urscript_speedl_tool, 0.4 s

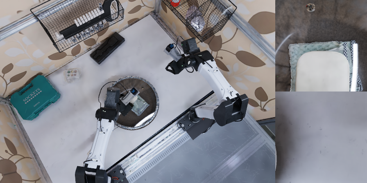R 178 868 406, -47 86 21, 70 21 69, 42. L -45 895 213, 43 81 40, 67 1 -74, 42. Camera 1041, 0 96 29, 100 0 0

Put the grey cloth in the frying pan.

speedl(in_tool([0.000, 0.000, 0.000, 0.00, 0.00, 0.00]), a=5) # right
rq_move(140) # right
speedl(in_tool([0.036, -0.013, -0.017, 0.07, 0.12, 0.05]), a=5) # left
rq_move(41) # left
